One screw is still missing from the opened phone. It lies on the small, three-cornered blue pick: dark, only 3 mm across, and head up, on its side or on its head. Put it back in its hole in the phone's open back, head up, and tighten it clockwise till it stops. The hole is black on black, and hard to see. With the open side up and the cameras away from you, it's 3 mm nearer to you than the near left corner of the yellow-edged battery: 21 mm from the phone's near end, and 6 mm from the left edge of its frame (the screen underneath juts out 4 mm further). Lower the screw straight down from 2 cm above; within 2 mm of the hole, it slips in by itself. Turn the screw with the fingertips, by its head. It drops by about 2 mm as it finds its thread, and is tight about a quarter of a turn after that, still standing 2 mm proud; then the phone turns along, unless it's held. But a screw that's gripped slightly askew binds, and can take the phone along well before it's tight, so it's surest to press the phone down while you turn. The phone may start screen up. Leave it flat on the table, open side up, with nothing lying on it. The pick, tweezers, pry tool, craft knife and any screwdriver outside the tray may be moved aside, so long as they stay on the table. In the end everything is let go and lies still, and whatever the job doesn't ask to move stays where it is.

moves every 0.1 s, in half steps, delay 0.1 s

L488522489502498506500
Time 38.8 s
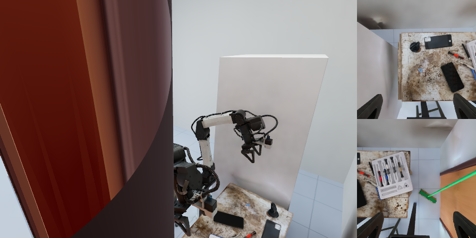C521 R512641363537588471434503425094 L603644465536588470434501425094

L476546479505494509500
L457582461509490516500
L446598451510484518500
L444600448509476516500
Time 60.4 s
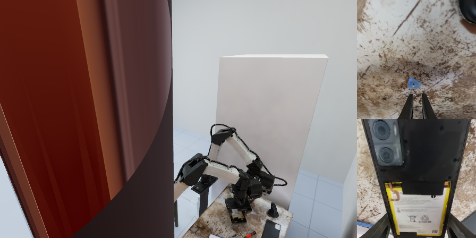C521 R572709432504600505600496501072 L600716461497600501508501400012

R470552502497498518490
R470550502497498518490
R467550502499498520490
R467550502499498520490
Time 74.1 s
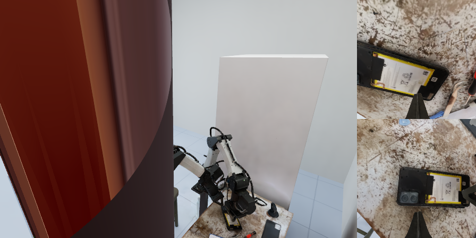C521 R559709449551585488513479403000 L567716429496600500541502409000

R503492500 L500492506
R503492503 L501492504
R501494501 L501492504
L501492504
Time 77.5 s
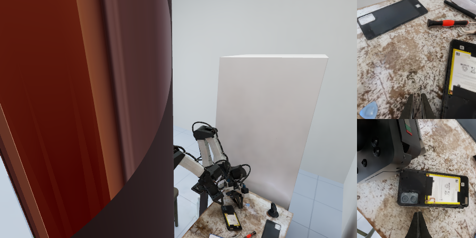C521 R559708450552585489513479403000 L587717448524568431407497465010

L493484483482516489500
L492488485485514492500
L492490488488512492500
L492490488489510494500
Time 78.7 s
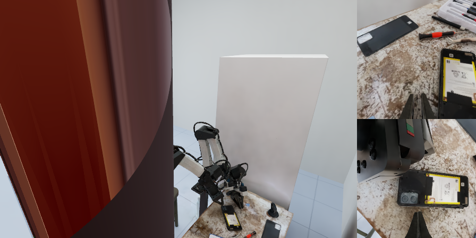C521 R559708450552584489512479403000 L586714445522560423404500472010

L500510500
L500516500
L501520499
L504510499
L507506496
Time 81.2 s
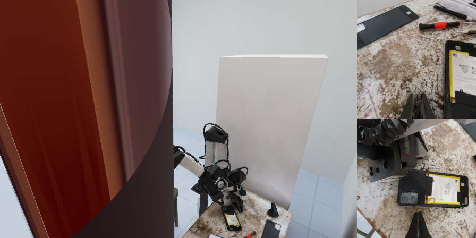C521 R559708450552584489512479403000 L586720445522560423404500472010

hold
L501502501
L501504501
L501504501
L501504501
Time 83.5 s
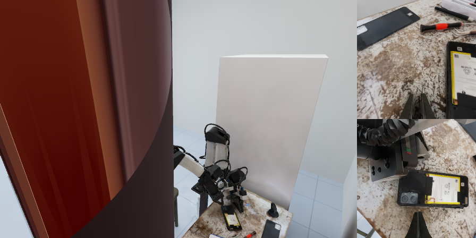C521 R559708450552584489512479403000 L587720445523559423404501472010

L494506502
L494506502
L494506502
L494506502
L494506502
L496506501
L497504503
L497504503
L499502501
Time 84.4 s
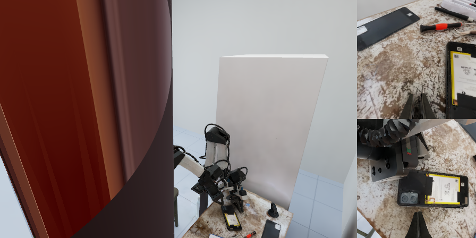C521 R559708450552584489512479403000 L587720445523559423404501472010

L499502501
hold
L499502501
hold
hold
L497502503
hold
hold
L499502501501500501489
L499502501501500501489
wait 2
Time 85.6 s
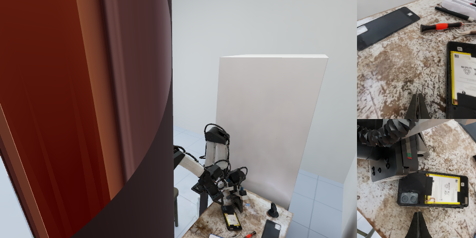C521 R559708450552584489512479403000 L587720445523559423404501472002

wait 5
L505486506507492505499
L512470511514484506499
L527468519529468512499
L548466521539452514499
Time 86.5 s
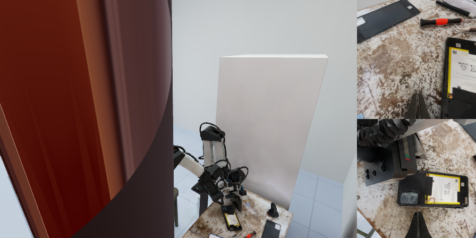C521 R559708450552584489512479403000 L585721447522566428405497468002

L566462517542442514499
L571460517543434513499
L566460514540430515499
L562458509537428518499
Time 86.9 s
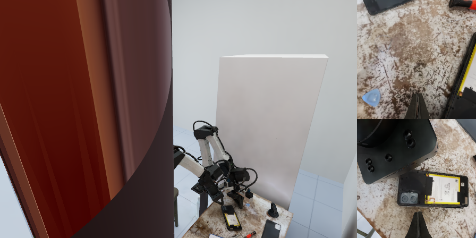C521 R559708450552584489512479403000 L588720452525586456416497446002

L552462502533426522499
L543464494528424523499
L531466483523424525499
L523468474518422527499
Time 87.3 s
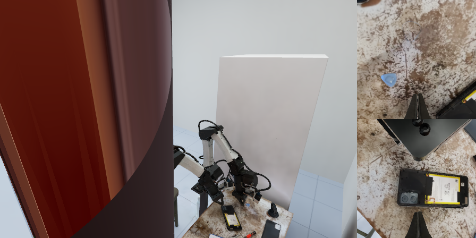C521 R559708450552584489512479403000 L591717455517598487438500422002

L511472464514420528499
L501476456510420529499
L486480445502420530499
L476482433497418532499
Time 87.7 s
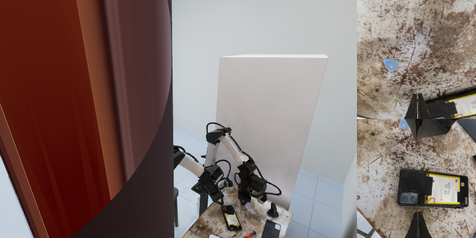C521 R559708450552584489512479403000 L589714454500600506470506405002

L458484417489416533499
L448488402485414532499
L432490387480412529499
L423492374476408527499
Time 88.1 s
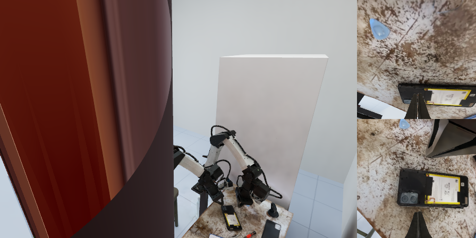C521 R559708450552584489512479403000 L579713448481598508507510401002

R515504505506510492500 L424494367473414521499
R538504512514520482500 L415494365473418521499
R560510519523536472500 L443502379471434512499
R574520523530548465500 L469508396471446507499
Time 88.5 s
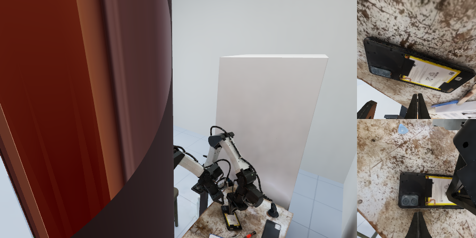C521 R561707450556582489507483402000 L563713437470595500541512409002

R572526524532546466500 L497512415472464501499
R571514523532542466500 L506512428473478500499
R557504519524530470500 L511506434472488498499
R544504517518520478500 L514504440473492497499
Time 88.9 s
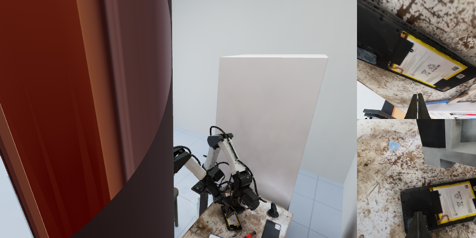C521 R567712452563577487485495401000 L560715432470595493556512418002

R533504513511512485500 L513502443475496498499
R525504510505506490500 L512502444475498498499
R518506508502504493500 L510500445475498498499
R515506505 L510500445475498498499
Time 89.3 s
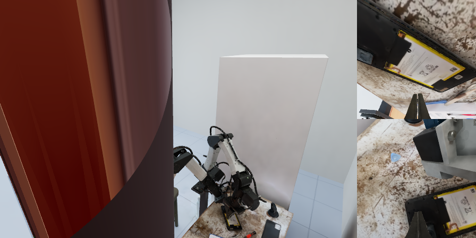C521 R570712453567573487480502402000 L560715432470595492557511419002

R512508505 L512500450476500497499
R510512505 L514500456480500496499
R508508506 L513500464483500496499
R508502506 L512500471488500495499
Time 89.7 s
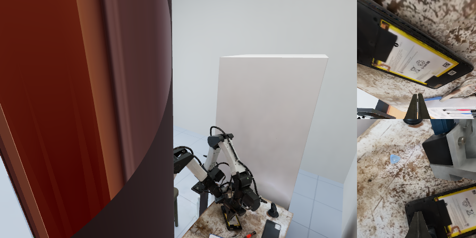C521 R571713453567573487479502402000 L560716428469594486558507419002

R508494506 L511498479490500495499
R505494503 L508498488495500497499
L505498493
L503498497
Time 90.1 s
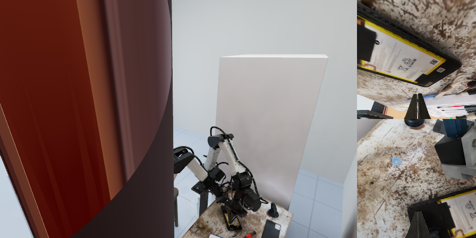C521 R572712454568572487478503402000 L561716425470594482558503418002

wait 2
R499508496 L501504501
R500514494 L500512503
R500522494 L500514503
R499526493 L498516504
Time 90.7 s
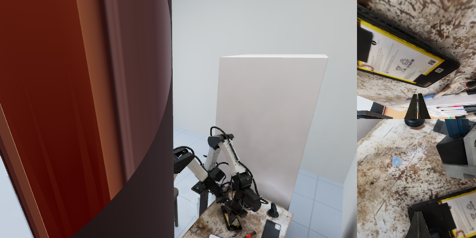C521 R573713454569571487478503402000 L561716424471594481558502418002

R498520491 L497512505
R495520491 L497512505
R494520490 L498512507
R491526490 L498512507
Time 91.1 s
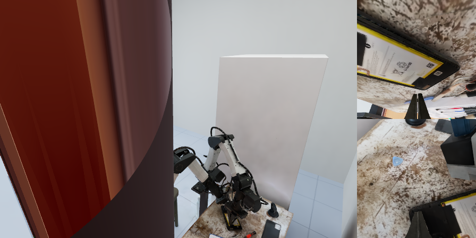C521 R574714454569571487479504402000 L561717424471594481558501418002

R489528488497500505500 L497510508
R488530489497500505500 L497508508
R488530487497500505500 L497506508
R488526487 L497506508
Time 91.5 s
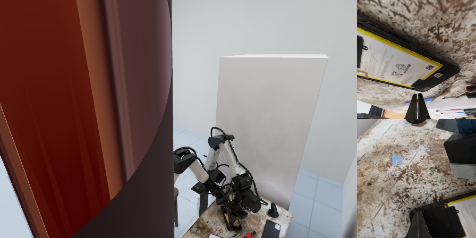C521 R574716454569571487479503402000 L561718424471594481558501418002

R488520487 L498504507
R485520486497500505500 L498502504
R485520486498500507500
R484520485498500507500
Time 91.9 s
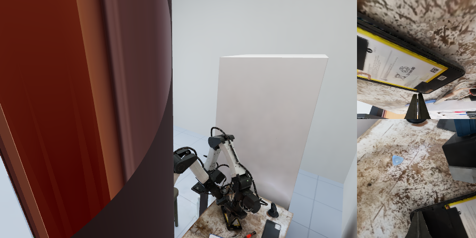C521 R574717455570570487479504402000 L561718425470594482558502418002

R484520485498500507500
R484520488498498507500
R484520491497498508500
R484520491495498510500
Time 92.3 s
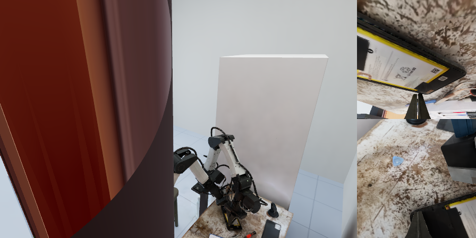C521 R574717455571569488478505402000 L561719425470594482558502418002

R484520491495498510500
R484518491495498510500
R484518491495498510500
R485516492495498510500
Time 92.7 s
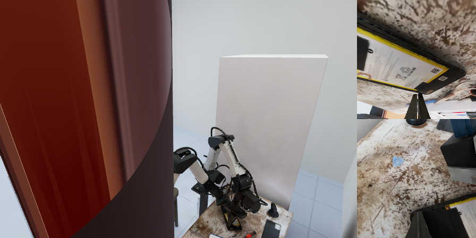C521 R574717455571569488478505402000 L561719425470594482558502418002

R485516492495498510500
R485516492497498508500
R485516492497498508500
R486516494497498508500
R485516492495498510500
R485516492495498510500
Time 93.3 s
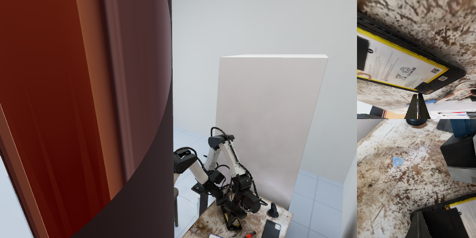C521 R574717455572569488479506402000 L561719425470594482558503418002

R485516492495498510500
R486516494495498510500
R486516494495498510500
R486516494495498510500 L501502501
R486516494495498510500 L503504500
R486516494495498510500 L503504500
R485516492495500510500 L501504499
R486514491497500508500 L501504499
R486514491497500508500 L501506499
R486514494497500508500 L503504497
R486514491495500510500 L503504497
R486514491497500508500 L501506499
R486514491497500508500 L503506497
R486514491497500508500 L501506499
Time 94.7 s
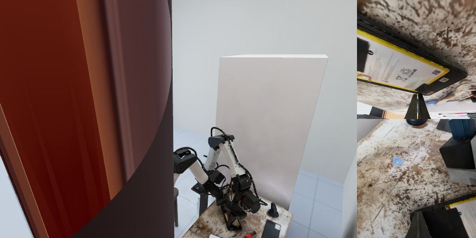C521 R574717455572569488479505402000 L561719425470594482558502418002

R486514491495500510500 L503506500
R486514491497500508500 L501504501
R486514491497500508500 L501504501
R486514491497500508500
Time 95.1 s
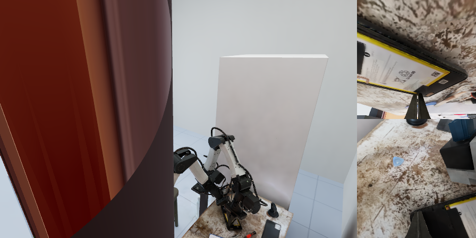C521 R574717455572569488479505402000 L561720425471594482558502418002

R486514491497500508500
R486514491495500510500
R486514491497500508500
R486514491497500508500
R486514491495500510500
R486514491495500510500
R486514491497500508500
R486514491497500508500
R486514491495500510500
R486514491495500510500
R486514491497500508500
R486514491497500508500
R486514491495500510500
R486514491495500510500
R486514491497500508500 L499500501500500500514
R486514491497500508500 L499500501500500500511
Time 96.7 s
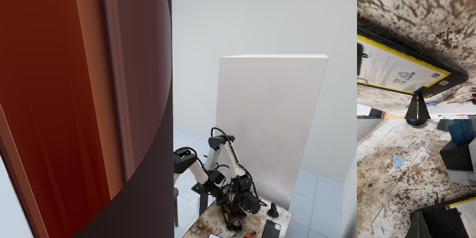C521 R574717455572569488479505402000 L561720425470594482558502418003

R486514491497500508500 L500500500500500500507
R488514492497500508500
R488514492497500508500
R486514491497500508500
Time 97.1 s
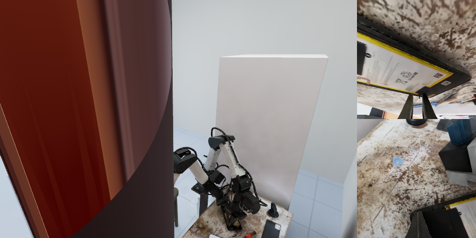C521 R574717455572569488479505402000 L560720425470594482558503418012

R488514492497500508500
R488514492497500508500
R488514492497500508500 L501496499
R488514492497500508500 L501494499
R488514492497500508500 L500492497506500489500
R488514492497500508500 L499490496513500478500
R488514492497500508500 L499488496520500469500
R488514492497500508500 L499486496525498465500
R488514492497500508500 L504484499526496463500
R488514492497500508500 L510484502528494462500
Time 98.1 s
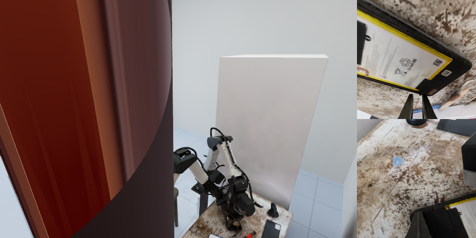C521 R574717455572569488479506402000 L559720424482598490556501417012

R488514492497500508500 L514486506523492472500
R488514492497500508500 L514488509515492481500
R488514492497500508500 L515488511509494489500
R486514494497500508500 L511486506507496493500
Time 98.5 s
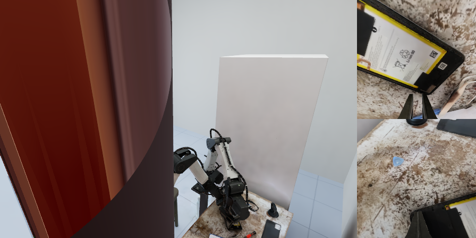C521 R574717455572569488479506402000 L559720424494600497556501417012

R488514492497500508500 L508486506506496495500
R488514492497500508500 L507486505504496496500
R488514492497500508500 L504488502
R488514492497500508500 L503492500
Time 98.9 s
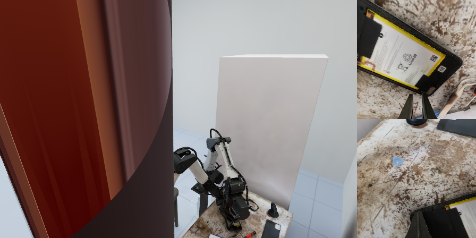C521 R574717455572569488479506402000 L560719425496600499558502418012

R488514492497500508500 L501494499
R488514492497500508500
R488514492497500508500
R486514491497500508500
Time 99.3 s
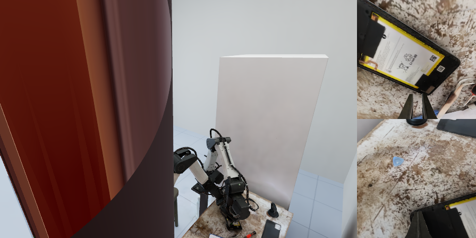C521 R574717455572569488479506402000 L560718425497600500558502419012

R488514492497500508500
R488514492497500508500 L503500497
R488514492497500508500 L507500499
R488514492497500508500 L506500498
R488514492497500508500 L504502499
R488514492497500508500 L504502499
R488514492497500508500 L504504499
R488514492497500508500 L504504499
R488514492497500508500 L504506499
R488514492497500508500 L504506499
R488514492497500508500 L504508499
R488514492497500508500 L504508499
R488514492497500508500 L504508499
R488514492497500508500 L504510499
R488514492497500508500 L504510499
R488514492497500508500 L504510499
R488514492497500508500 L503512497
R488514492497500508500 L501512499
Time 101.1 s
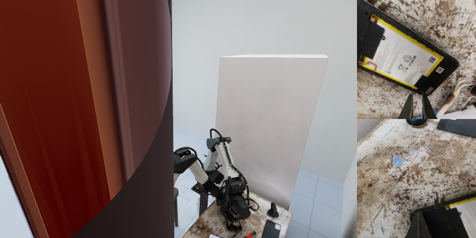C521 R574717455572569488479506402000 L561718425497600500559502419012

R488514492497500508500 L499510501
R488514492497500508500 L498508504
R488514492497500508500 L498504504
R488514492497500508500
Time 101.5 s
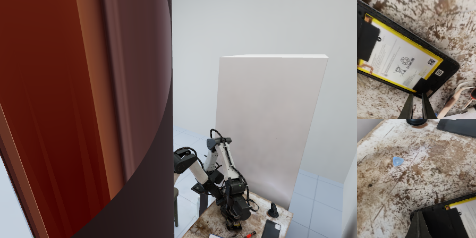C521 R574717455572569488479506402000 L561720424497600500559502419012

R488514492497500508500
R488514492497500508500
R488514492497500508500
R488514492497500508500
R488514492497500508500
R488514492497500508500
R488514492497500508500
R488514492497500508500
R488514492497500508500
R488514492497500508500
R488514492497500508500
R488514492497500508500
R488514492497500508500 L499500499501500501488
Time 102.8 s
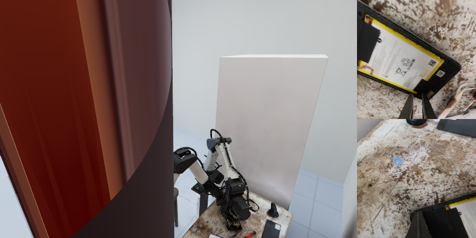C521 R574717455572569488479506402000 L561720425497600500558502419012

R488514492497500508500 L500500500501500501488
R488514492497500508500
R488514492497500508500
R488514492497500508500
R488514492497500508500
R488514492497500508500
R488514492497500508500
R488514492497500508500
R488514492497500508500
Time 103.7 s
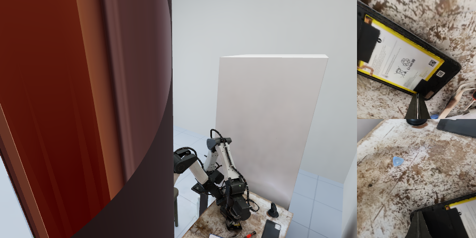C521 R574717455572569488479506402000 L561720425497600500558502419002

R488514492497500508500
R488514492497500508500
R488514492497500508500
R488514492497500508500
R488514492497500508500
R488514492497500508500
R488514492497500508500
R488514492497500508500
R488514492497500508500
R488514492497500508500 L499506499500504500499
R488514492497500508500 L499512499500508500499
R488514492497500508500 L499512499500508500499
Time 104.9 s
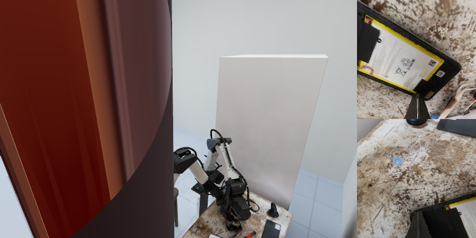C521 R574717455572569488479506402000 L561720425496600500558502418002

R488514492497500508500 L499512499500518500499
R488514492497500508500 L500512500500528500499
R488514492497500508500 L499512499500548500499
R488514492497500508500 L499512499500564500499
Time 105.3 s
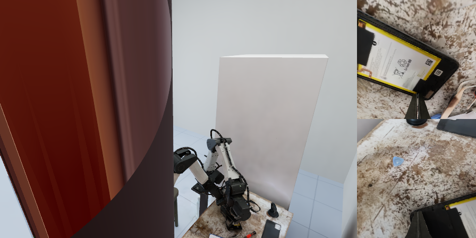C521 R574717455572569488479506402000 L561720425496600501550502413002

R488514492497500508500 L500512500499576499499
R488514492497500508500 L500512500499582499499
R488514492497500508500 L500510500499586499499
R488514492497500508500 L499510501499586499499
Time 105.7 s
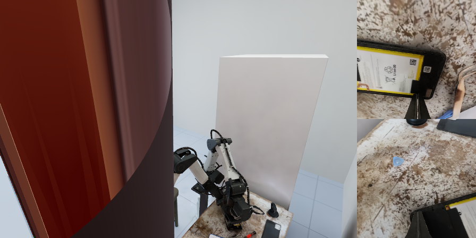C521 R574717455572569488479506402000 L562720425496600502518502402002

R488514492497500508500 L499510501499588499499
R488514492497500508500 L499510501499588499499
R488514492497500508500 L499510501499588499499
R488514492497500508500 L499510501500588497499
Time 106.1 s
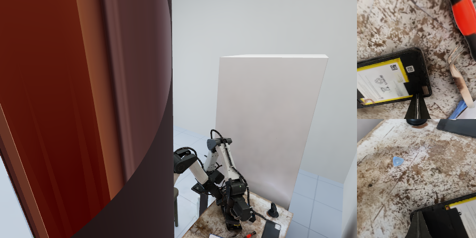C521 R574717455572569488479506402000 L562720424497600503482502402002

R488514492497500508500 L500510503500588497499
R488514492497500508500 L500510503500590497499
R488514492497500508500 L500510503500590497499
R488514492497500508500 L500510503500590497499
